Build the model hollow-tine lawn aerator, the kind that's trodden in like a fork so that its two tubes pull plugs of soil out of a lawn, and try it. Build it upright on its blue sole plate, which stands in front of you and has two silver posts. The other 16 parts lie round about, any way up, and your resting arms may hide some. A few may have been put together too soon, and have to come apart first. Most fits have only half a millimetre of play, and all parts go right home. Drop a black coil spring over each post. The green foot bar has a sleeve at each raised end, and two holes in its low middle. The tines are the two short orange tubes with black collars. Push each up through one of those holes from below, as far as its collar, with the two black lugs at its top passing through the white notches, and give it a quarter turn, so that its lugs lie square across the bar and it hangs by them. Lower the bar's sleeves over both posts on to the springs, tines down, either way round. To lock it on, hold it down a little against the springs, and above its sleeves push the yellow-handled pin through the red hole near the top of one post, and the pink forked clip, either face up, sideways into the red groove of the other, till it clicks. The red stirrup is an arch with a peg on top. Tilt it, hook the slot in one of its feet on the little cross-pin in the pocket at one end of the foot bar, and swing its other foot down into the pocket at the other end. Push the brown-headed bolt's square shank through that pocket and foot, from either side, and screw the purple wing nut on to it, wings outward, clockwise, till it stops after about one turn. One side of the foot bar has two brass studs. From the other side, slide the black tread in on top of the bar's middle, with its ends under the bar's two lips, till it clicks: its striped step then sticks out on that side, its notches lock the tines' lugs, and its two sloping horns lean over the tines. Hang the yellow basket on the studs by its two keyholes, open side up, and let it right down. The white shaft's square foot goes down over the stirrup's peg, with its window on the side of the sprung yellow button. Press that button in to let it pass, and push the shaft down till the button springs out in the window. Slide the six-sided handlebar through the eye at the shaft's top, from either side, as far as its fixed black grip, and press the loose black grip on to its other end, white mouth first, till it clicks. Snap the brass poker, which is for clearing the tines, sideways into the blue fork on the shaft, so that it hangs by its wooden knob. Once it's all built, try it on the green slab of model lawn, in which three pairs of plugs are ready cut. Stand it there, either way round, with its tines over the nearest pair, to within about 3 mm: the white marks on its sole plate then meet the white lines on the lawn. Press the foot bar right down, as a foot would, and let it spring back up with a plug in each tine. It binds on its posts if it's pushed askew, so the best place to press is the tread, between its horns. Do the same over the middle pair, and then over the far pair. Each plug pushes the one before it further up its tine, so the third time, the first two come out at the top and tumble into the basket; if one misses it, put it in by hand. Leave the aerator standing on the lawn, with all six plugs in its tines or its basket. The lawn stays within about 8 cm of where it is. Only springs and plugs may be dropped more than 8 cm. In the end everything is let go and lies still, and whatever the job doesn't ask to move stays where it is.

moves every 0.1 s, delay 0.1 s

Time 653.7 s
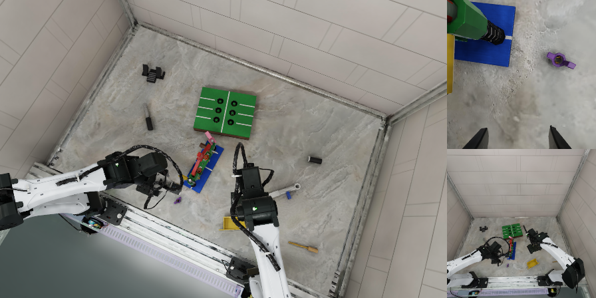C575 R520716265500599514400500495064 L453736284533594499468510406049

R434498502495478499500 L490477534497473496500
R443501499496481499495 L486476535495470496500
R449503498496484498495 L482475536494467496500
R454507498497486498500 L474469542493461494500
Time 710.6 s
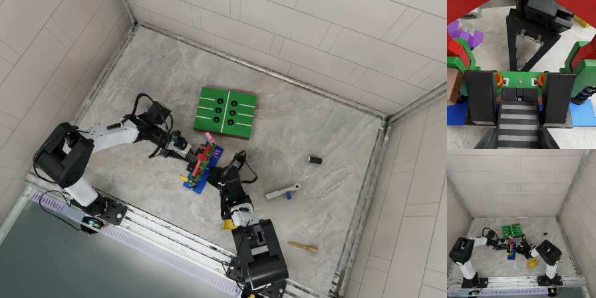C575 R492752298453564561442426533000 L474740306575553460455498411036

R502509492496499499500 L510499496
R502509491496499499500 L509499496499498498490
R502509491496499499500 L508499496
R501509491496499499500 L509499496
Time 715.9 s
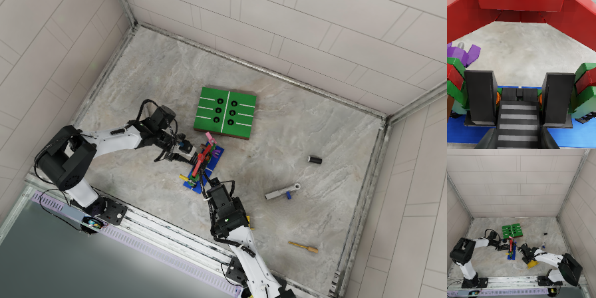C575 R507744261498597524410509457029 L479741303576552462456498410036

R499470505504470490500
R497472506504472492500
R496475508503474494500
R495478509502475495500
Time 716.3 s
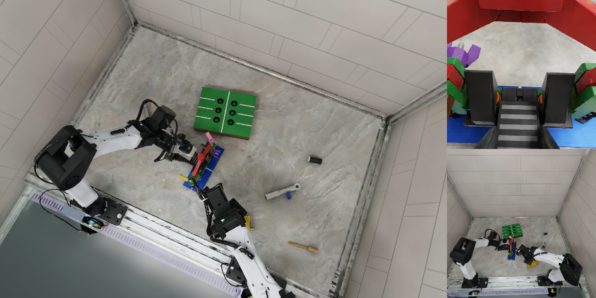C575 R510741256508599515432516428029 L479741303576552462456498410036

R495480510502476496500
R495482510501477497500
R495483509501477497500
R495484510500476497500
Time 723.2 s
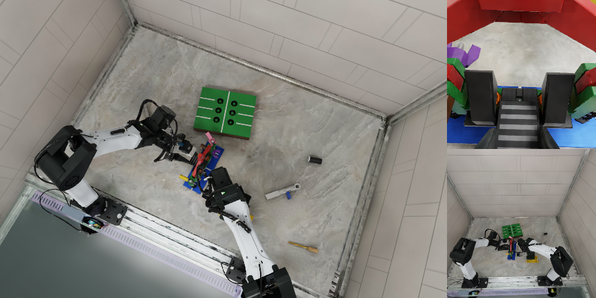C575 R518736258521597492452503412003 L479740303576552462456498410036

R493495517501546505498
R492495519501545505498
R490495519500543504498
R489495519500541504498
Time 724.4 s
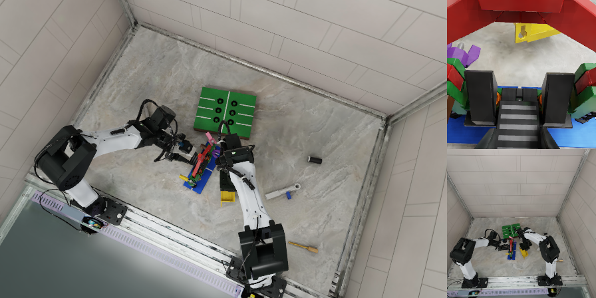C575 R512737278496598481400497504003 L479740303576552462456498410036

R488497517495532503498
R488497517494532503498
R488498518494529502498
R488498518494526502498
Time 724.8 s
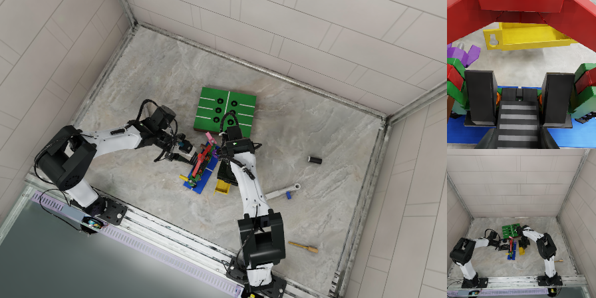C575 R510738284488597480405495532003 L479740303576552462456498410036

R483497516496517502498
R478496514498510501498
R477495511499505501498
R477495509
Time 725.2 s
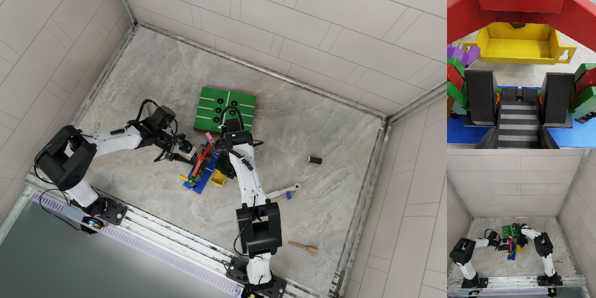C575 R505739290484597480412495547003 L479740303577552462456498410036

R483495505
R490496502
R495496500
R496495499
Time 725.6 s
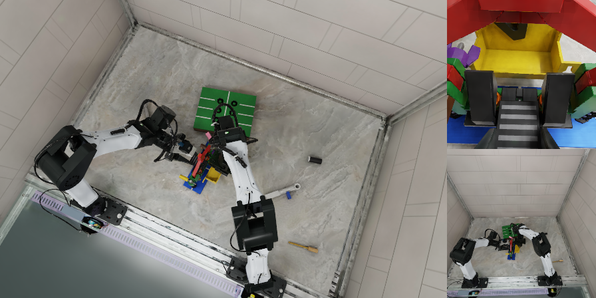C575 R502739292484597480412495547003 L479740303577552462456498410036

R495495500
R495496500
R496497500
R497498499
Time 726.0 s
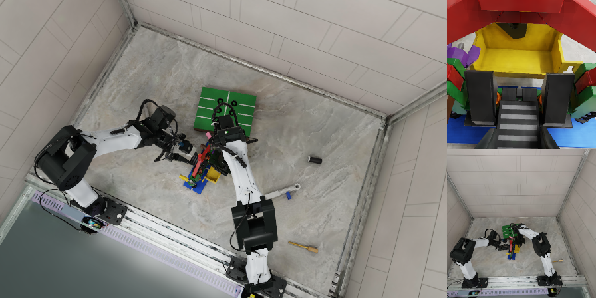C575 R502738292483596480413495548003 L479740303577552462456498410036

R498499499
hold
hold
hold
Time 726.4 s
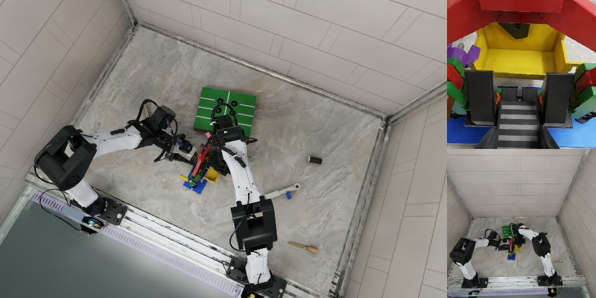C575 R501738291483596479413495549003 L479740303577552462456498410036

hold
R498500501501499500498
R497500501
R496500501
R496500502501498500498
R497500503
R496500504
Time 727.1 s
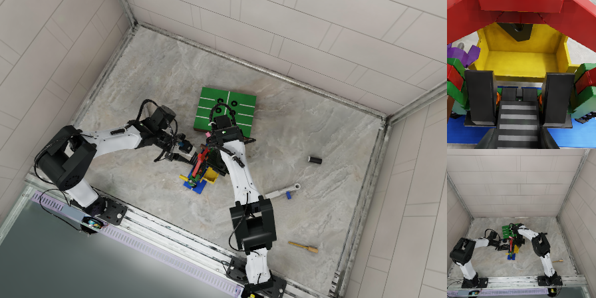C575 R500738291483596479412495548003 L479740303577552462456498410036

R498500503
hold
hold
hold
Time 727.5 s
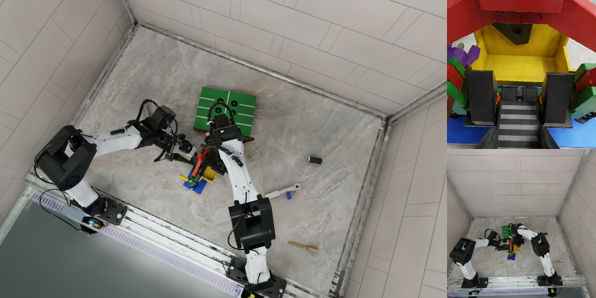C575 R499738292483596479412495547003 L479740303577552462456498410036

hold
R499500500
R499500501501499500498
R498500501
R497500502
R498500502
R498500501500499499498
hold
R499500500
R500500500499500499498
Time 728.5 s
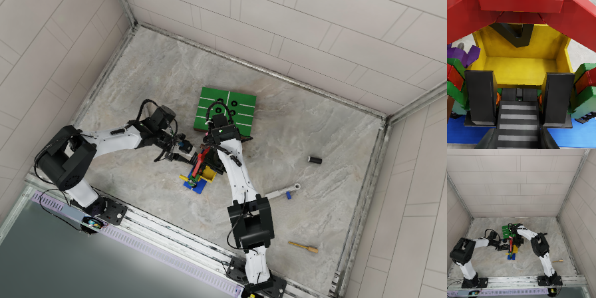C575 R498738293484596479412495547003 L479740303577552462456498410036

R499500500
R499499501
R498500502
R498500502
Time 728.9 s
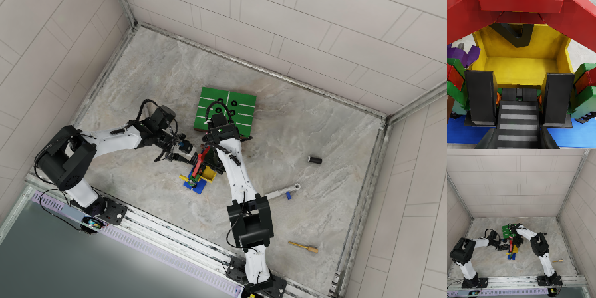C575 R498738293484596478411496546003 L479740303577552462456498410036

R498500502
R498500502
R498500501
R498500502
R498500502
R499500502
R499500501
R499500501
R499500501
R499501501
R499500501
hold
R499503503
R500505504502500500498
R500508504
R500510503
R501511501
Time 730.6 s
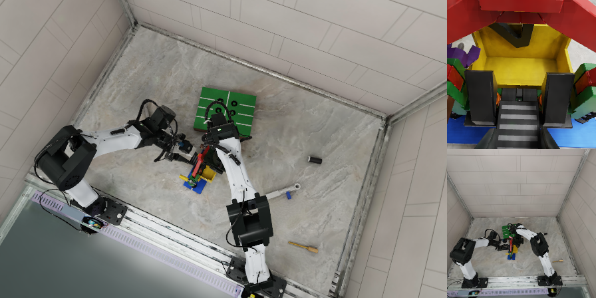C575 R498738293485596478411497546003 L479740303577552462456498410036

R502511499499501500498
R502510498
R502509498
R502509498
R502509498
R502509498
R502509498
R502509498
R502509498
R502509498
R502509498
R502509498
R502509498
R502509498
R502507499500501501498
R501504499
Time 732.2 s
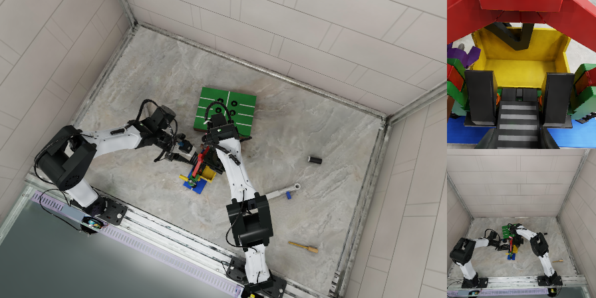C575 R498739293485596478411496546003 L479740303577552462456498410036

R502503499500500502498
R502502499500500503498
R502503499
R501504498
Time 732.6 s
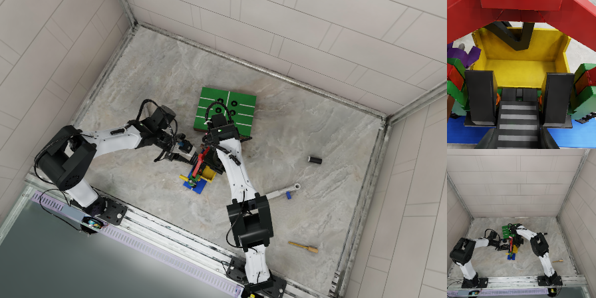C575 R498739293484596479412496546003 L479740303577552461456498410036

R501505498
R501507499
R501508499
R501509499
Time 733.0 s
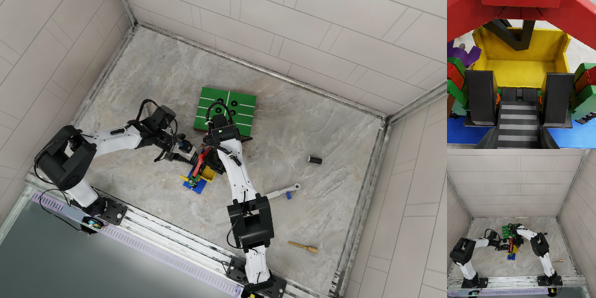C575 R498739293483596479412495547003 L479740303577551461456498410036

R500510499
R500511499
R500511499
R500511499
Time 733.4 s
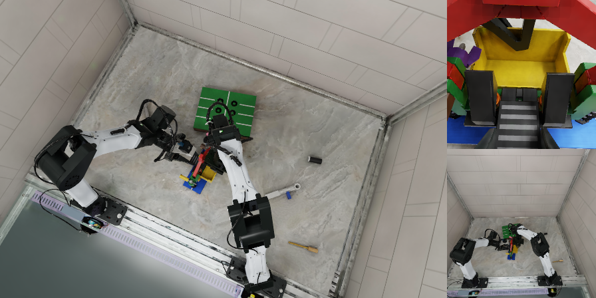C575 R498739293483596480412494547003 L479740303577551461456498410036

R500511499
R500511499
R500511499
R500511499
R500511499
R500511499
R500511499
R500511499
R500511499
R500511499
R500511499
R501507496498500499498
R502504494496500498498
R501502497497500498498
R500500501499500499498
R500500502500500499514
R500500501500500499512
R500500501500500499509
hold
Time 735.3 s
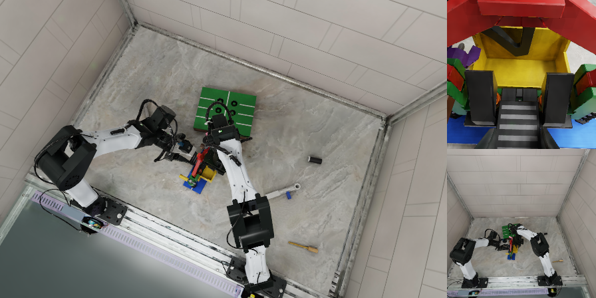C575 R498739293483597480412494547015 L479740303577552462456498410036

R503500499
R503499499
R503499499
R503499499
R503499498
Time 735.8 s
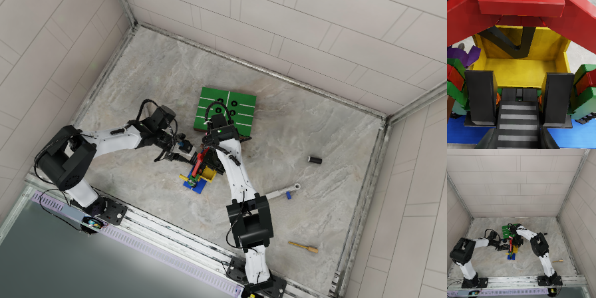C575 R497739294483597480412494547015 L479740303577552462456498410036

R503499498
R502499498
hold
hold
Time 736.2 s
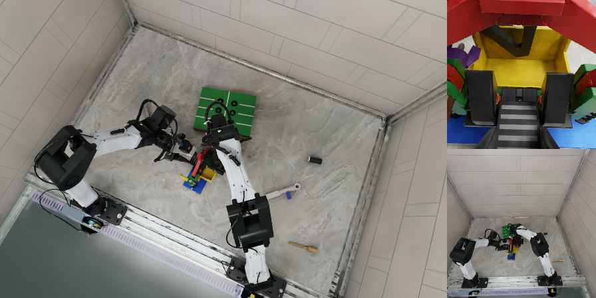C575 R497739293483596479412494547015 L479740303577552462456498410036

hold
hold
R502497498499500498500
R503494496498500496500
R501493499499500497500
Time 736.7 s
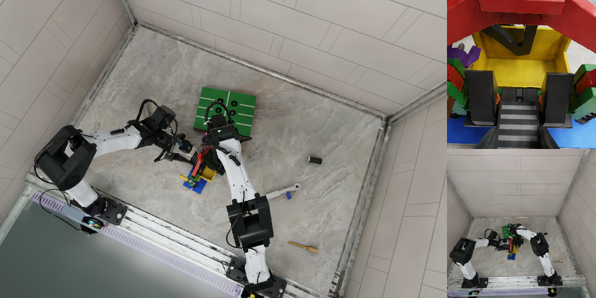C575 R498738293484596479412495547015 L479740303577552462456498410036

R499493502500500497500
R498496501500499498486
R498499500500499499486
R499501498
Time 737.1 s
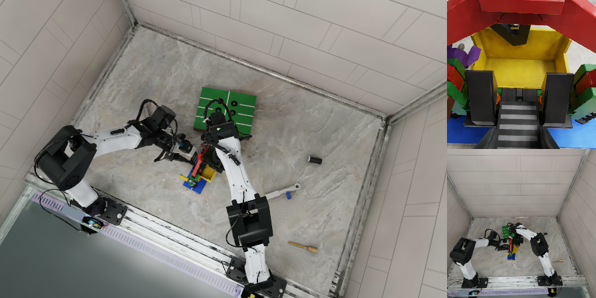C575 R498736294486597479412498547004 L479740303577552462456498410036

R498501499
R498500499
R497501499
R498500499
R498501499
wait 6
R499501499499500499498
R499502499
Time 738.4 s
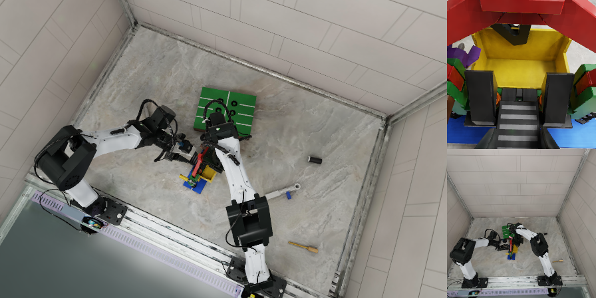C575 R498737294487597479412498547003 L479740303577552462456498410036

R499503499
R499505499
R499506499
R499507499
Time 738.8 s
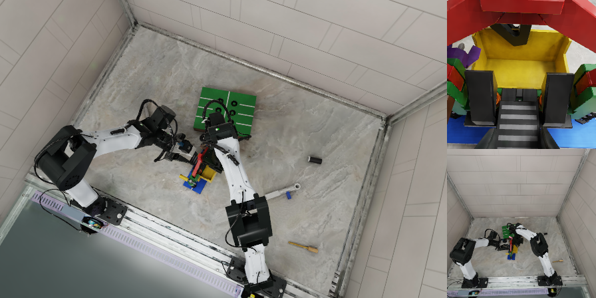C575 R498737294488597479412499547003 L479740303577552462456498410036

R499507499
R500506499
R500506499
R500506499
R500505499
R500506499
R500505499
R500505499
R500505499
R500505499
R500505499
R500505499
R500505499
R500505499
R500505499
R500504499497500499498
R500505500497500499498
R501506500496500499498
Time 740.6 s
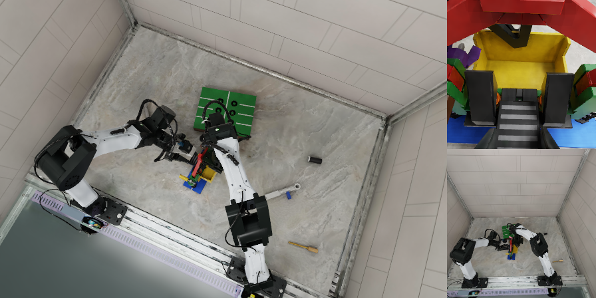C575 R498737294488597479412499547003 L479740303576552462456498410036

R501506500498500499498
R502507499499500500498
R502507499
R502506499
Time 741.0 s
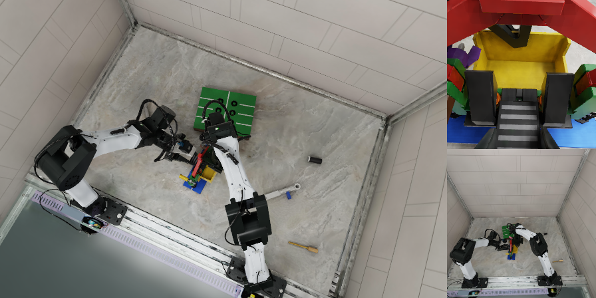C575 R498738294488597478412499547003 L479741303576552462456498410036

R502505499
R502505499
R502504499
R502504499
R502505499
R502504499
R502504499
R502504499
R502504499
R502505499
R502504499
R501502499500500500498 L501499500500500499518
R499500498502500500498 L501499500500500499518
R499500498502500500514 L501499500500500499516
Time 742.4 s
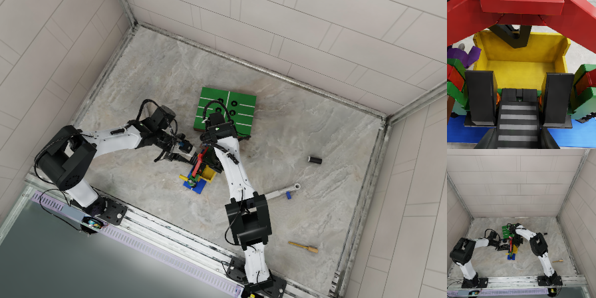C575 R498738294487597478412499547003 L479740303577551461456498410044

R499498499501500500514 L497505500500499504500
R500497499501500499511 L495508500499498506500
R502497498 L495509500499498506500
R502497498 L495508501499498506500
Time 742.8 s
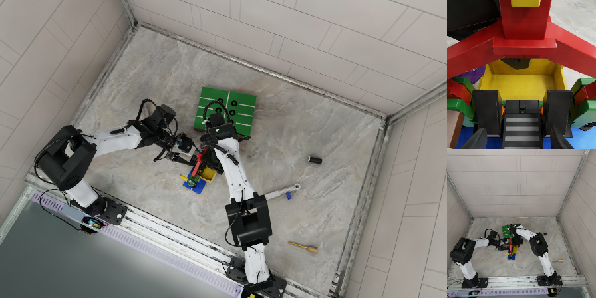C575 R497739294485597479412496547016 L480738303578548460455500411052

R502497497 L496508501500498505500
R502497498 L497506501500498504500
R502497498 L498504501
R502497498 L499502501
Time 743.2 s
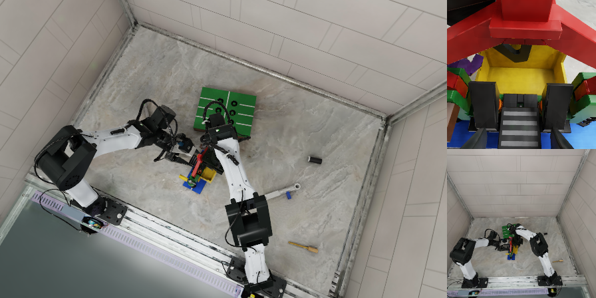C575 R497739294485597480412496547016 L479740303577551461456498410052

R502497497
R501497497
R501497498
R501498498
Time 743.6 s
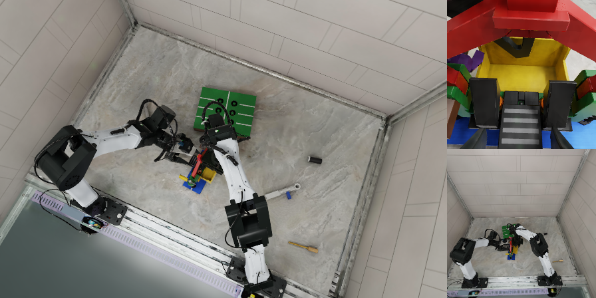C575 R497739294487597480412497547016 L479740304577552462457498410052

R501498499
R501498499
R501498499
R501498499
R501498499
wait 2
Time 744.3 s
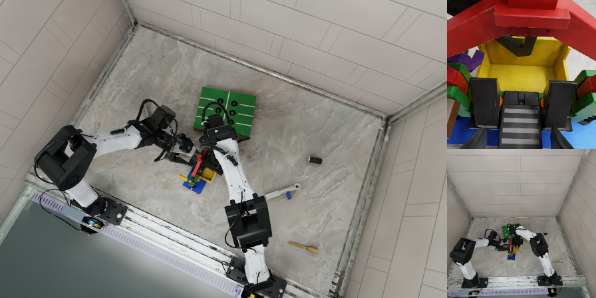C575 R497738293487597480412498547016 L479740304577552462457498410052

hold
R502489504503500502500 L491495504500497499500
R504479506507501502500 L483490509501494498500
R508473510510503502500 L476481506495491499500
R513471514512505502500 L474473505490489499500
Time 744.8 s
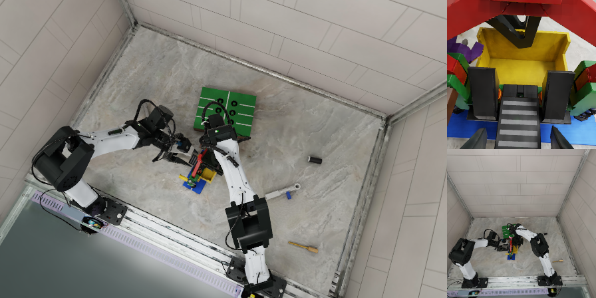C575 R497736292487597480412498547016 L476739304578551464459498409052

R519480515511507501500 L479465499480489501495
R525490516509509500500 L483461492471490502495
R530498515508511499500 L484449491464489502489
R531501516509511499500 L485436494461488501491
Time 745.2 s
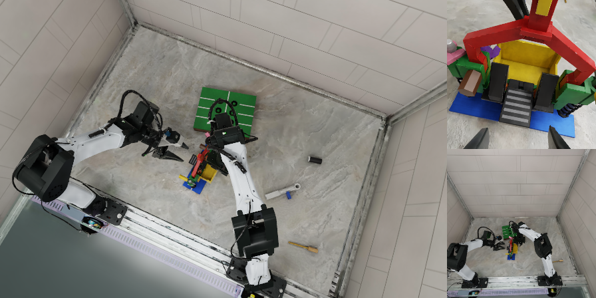C575 R503731292486598485414496551016 L470730306582547467471483406046

R534501518511513498505 L486429498467489498489
R537499521513515497505 L486430498471490497493
R549501521515519495506 L488446497479493497493
R561503519515523494500 L490459498486495497500
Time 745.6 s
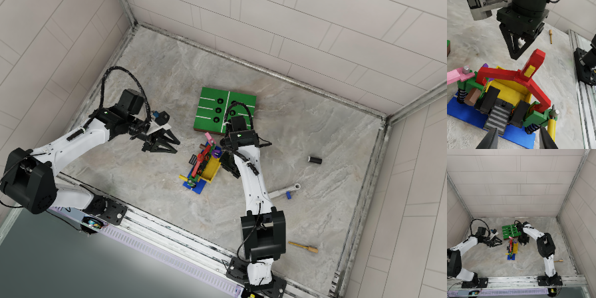C575 R513734291488598487420498560021 L467710308587536467482460410033

R573506508514527492506 L494476498491498498500
R579508501514529491500 L496485499494499498500
R574508494513528490505 L498491499496500499500
R569507493513527490500 L499492500
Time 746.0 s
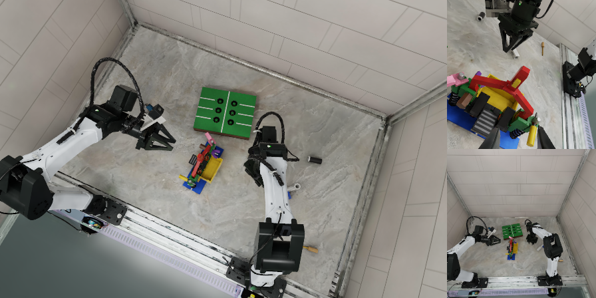C575 R535738286493599492438502578028 L465704307588532466485452414031

R559506493512524491505 L499492500
R553506491511522491500 L499492501
R541504493509518493500 L499493501
R532503495508514494500 L499496500
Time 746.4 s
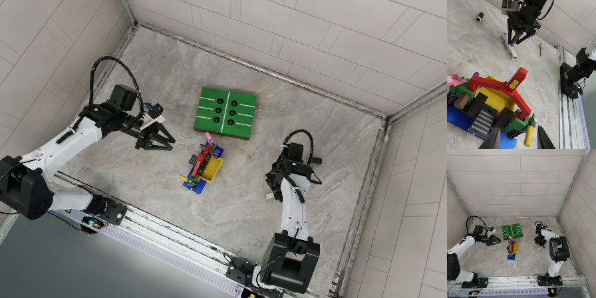C575 R551742276498600495458504591033 L465703307589532466485450414031

R522499505508509495500 L500498500
R516498511508506495500
R513496515509504496500
R512496515509504496500
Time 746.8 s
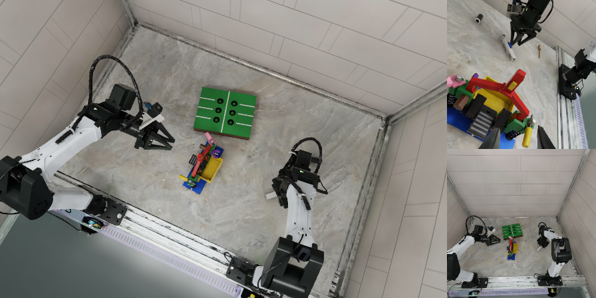C575 R555743272499600495464505593033 L465702307589531466484450415031

R511496514508504496500
R511495514508504496500
R510496512507503497500
R507497509505502498500
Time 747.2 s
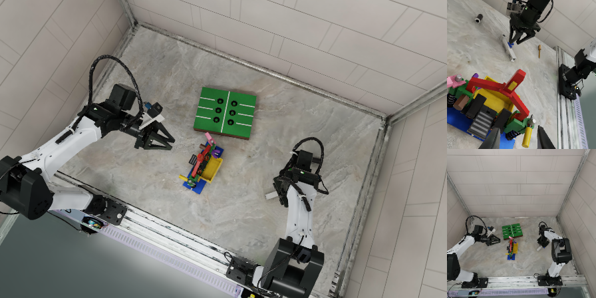C575 R556743274501600499466502594033 L465702307589531466484450415031

R504498506503501499500
R501499503
hold
hold
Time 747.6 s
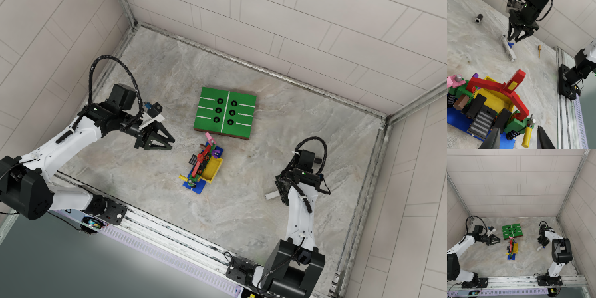C575 R558742276503600502468499595033 L465702307589531466484450415031

hold
R501509504501500499500
R503518509503500498500
R502525505501500499500
R500530500
R498530496496500501500
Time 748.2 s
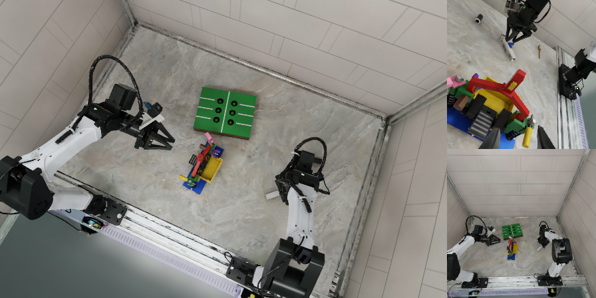C575 R559745277504600505468496595033 L465702307589531466484450415031

R497528493495500502500
R498520495496500501500
R498515496497500501500
R498511496497500501500
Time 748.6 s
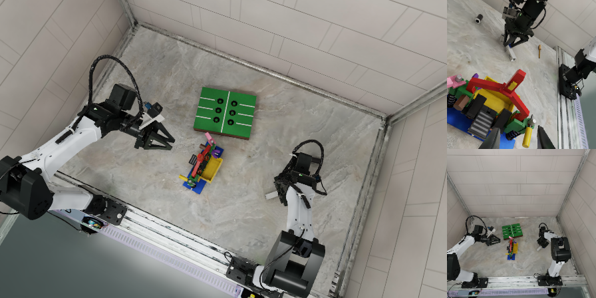C575 R558750276504600504468498595033 L465702307589531466484450415031

R498510496497500501500
R497510495496499501500
R497510495496499501500
R497509495496499501500
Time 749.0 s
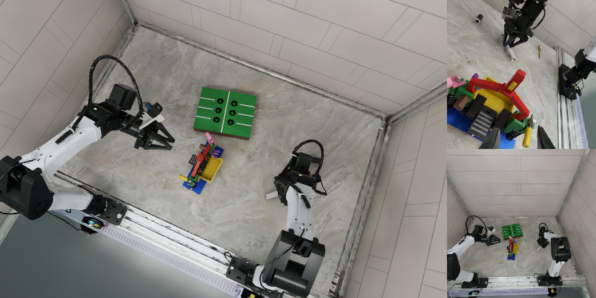C575 R559751277504600504468498595033 L465702307589531466484450415031

R498506496
R499503498
hold
hold
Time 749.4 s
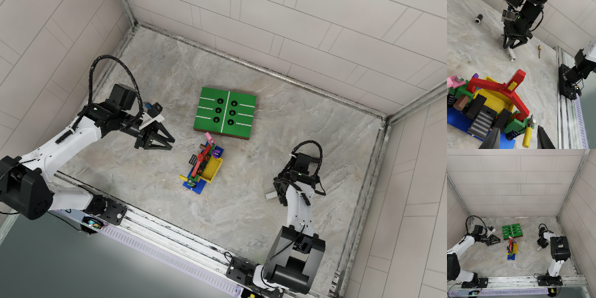C575 R558752276503600501468500595033 L465702307589531466484450415031

R500500500500500500467
R500500499500500500467
R500500500500500500485
R500500500500500500485
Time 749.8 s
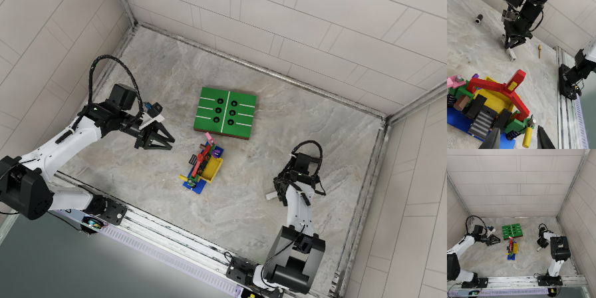C575 R558752276503600501468500595016 L465702307589531466484450415031

R500500500500500500485
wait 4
R497490494498500501490
R495480487495500502490
R498468490496500501490
R501456496498499499490
R512449525510491487490
R520449546519483476490
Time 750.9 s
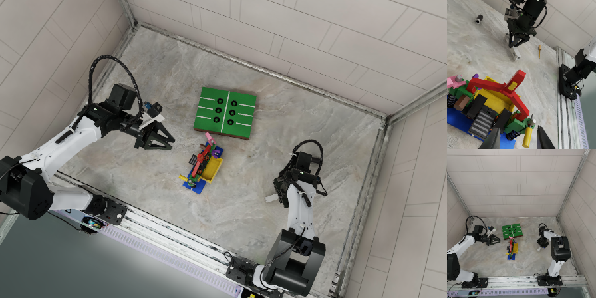C575 R558747274503600497468504595016 L465702307589531466484450415031

R510451561524473466490
R498451573527466458490
R479444576530464455490
R468437572532466455490
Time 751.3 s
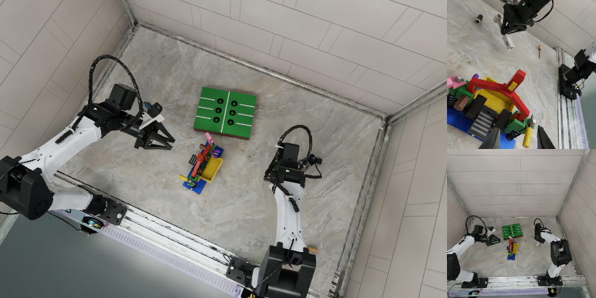C575 R557737289529594520443500582016 L465702307589531466484450415031

R460427561534472458490
R456418553537477461490
R452413538538483466490
R449410526539487470490
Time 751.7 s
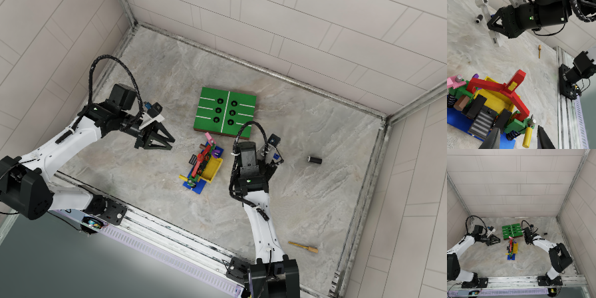C575 R540724304547569556418509557016 L465702307589531466484450415031

R449412512538491477490
R451416502537494482490
R457423494533497489490
R461430490530499493490
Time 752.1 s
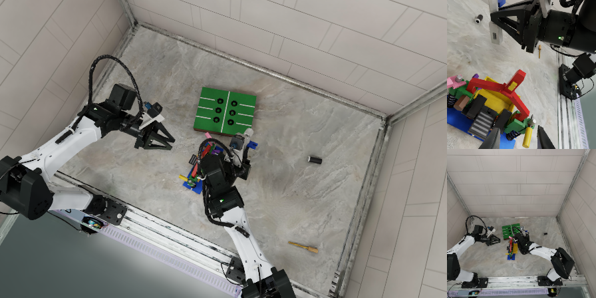C575 R520707307547538580412516545016 L465702307589531466484450415031

R467438489527502497490
R472444488525503500490
R475450488523504503490
R475455488521504504490
